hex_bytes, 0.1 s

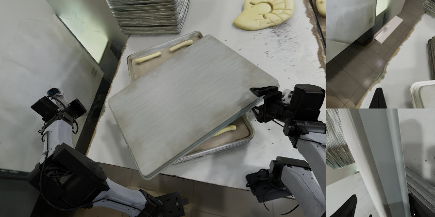R 211 608 331, -41 50 76, 6 85 -52, 78. L -533 550 368, -28 61 75, 90 -12 43, 0. Camera 732, -21 86 47, 97 24 0

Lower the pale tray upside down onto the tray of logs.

80B88082E8088267C32F48097EF85981F7737F0FFF
